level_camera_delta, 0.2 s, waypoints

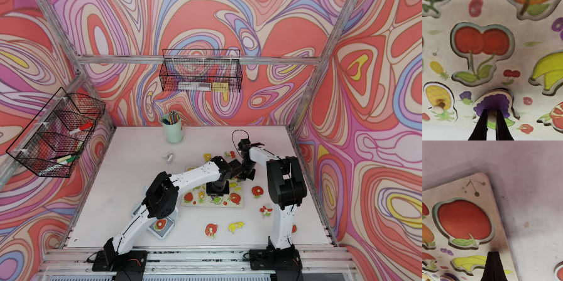R 145 872 477, -19 98 -4, 93 17 -33, 0. L 24 866 392, -8 100 2, 100 8 0, 11. Camera 895, 0 76 65, 100 0 0

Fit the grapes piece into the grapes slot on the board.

R500500500500500500500 L504501499500501500514
